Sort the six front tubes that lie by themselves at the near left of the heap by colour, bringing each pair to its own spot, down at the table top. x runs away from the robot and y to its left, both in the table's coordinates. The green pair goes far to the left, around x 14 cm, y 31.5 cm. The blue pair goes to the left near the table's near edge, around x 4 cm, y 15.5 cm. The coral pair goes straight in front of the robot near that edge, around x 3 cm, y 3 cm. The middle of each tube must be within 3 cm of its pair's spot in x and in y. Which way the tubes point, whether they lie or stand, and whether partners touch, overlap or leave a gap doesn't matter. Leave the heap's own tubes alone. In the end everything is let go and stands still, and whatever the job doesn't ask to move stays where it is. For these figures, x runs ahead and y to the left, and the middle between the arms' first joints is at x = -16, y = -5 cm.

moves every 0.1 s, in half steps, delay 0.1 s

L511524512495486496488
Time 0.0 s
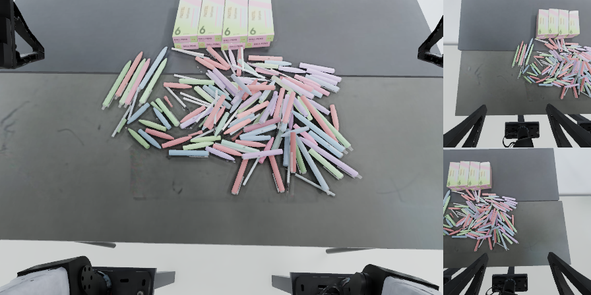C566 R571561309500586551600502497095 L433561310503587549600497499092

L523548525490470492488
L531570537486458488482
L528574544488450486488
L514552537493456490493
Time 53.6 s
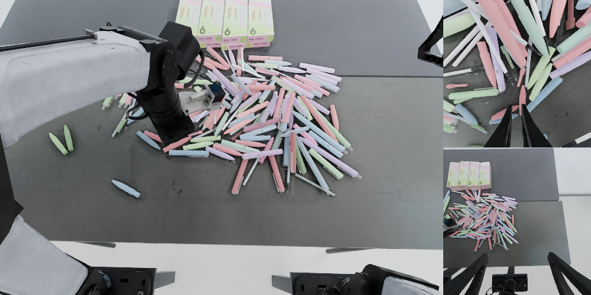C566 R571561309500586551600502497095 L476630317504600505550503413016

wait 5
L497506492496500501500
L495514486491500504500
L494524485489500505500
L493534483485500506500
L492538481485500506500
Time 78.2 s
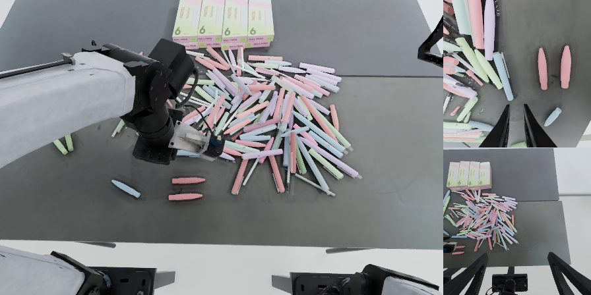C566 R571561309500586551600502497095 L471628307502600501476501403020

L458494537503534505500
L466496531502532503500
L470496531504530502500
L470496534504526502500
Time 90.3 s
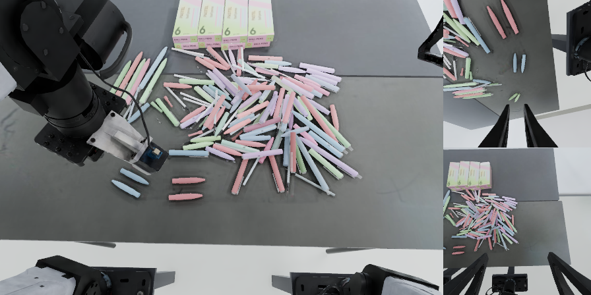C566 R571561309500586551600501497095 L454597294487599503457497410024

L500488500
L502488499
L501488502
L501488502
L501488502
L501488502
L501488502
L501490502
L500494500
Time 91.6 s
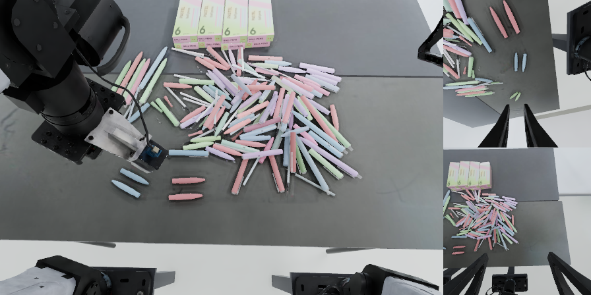C566 R571561309500586551600501497095 L454596294487599504457498410024

hold
hold
hold
hold
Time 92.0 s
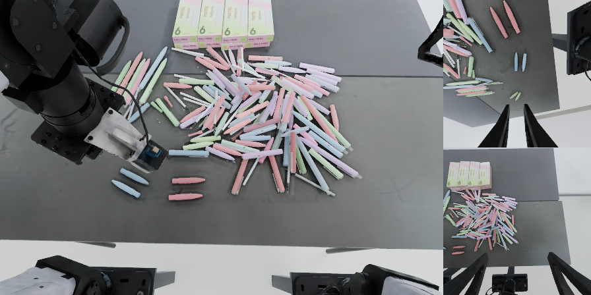C566 R571561309500586551600501497095 L454596294487599504457498410024

hold
hold
hold
hold
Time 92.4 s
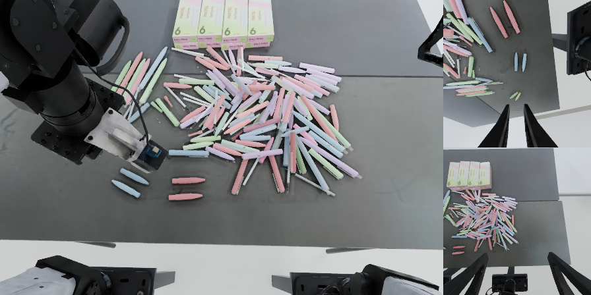C566 R571561309500586551600501497095 L454596294487599504457498410024

hold
hold
hold
hold
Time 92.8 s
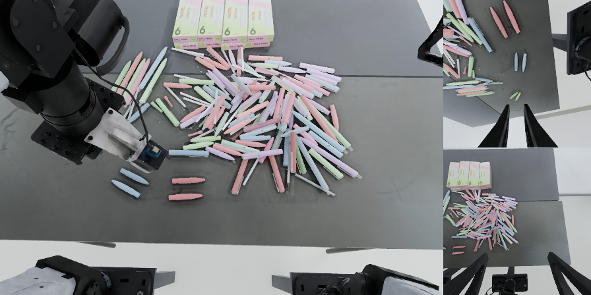C566 R571561309500586551600501497095 L454596294487599504457498410024

done
